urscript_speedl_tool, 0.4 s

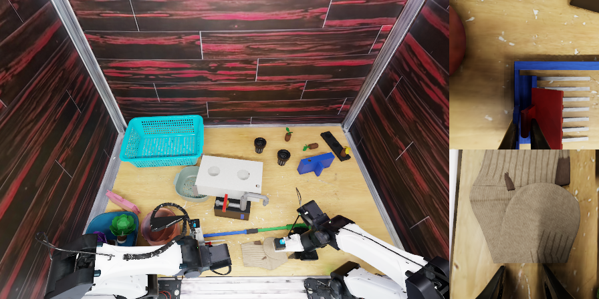R 221 867 241, -41 91 -3, -10 -2 100, 37. L -95 840 225, -3 91 41, 99 -1 10, 17. Camera 882, -1 78 63, 100 1 0

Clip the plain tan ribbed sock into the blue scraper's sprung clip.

speedl(in_tool([0.052, 0.015, 0.024, 0.00, 0.05, 0.00]), a=5) # right
rq_move(154) # right
speedl(in_tool([0.002, 0.005, -0.002, -0.02, 0.00, -0.03]), a=5) # left
rq_move(255) # left
